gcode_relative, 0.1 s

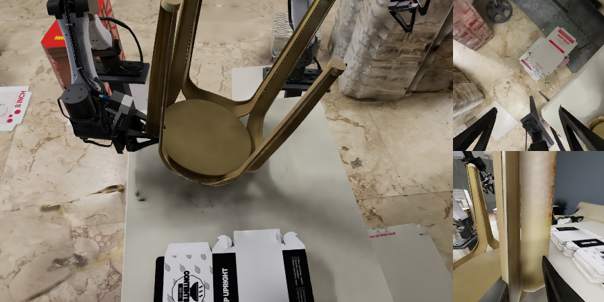R 423 -56 934, 8 100 2, 100 -8 1, 34. L 113 563 1055, 28 40 -87, 82 -57 1, 92. Camera 957 133 1597, -59 -3 -80, -6 100 1

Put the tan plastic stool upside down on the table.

T1 G91 G1 X0.2 Y-2.6 Z-4.8 A0.2 B0.3 C-0.2 S30.0
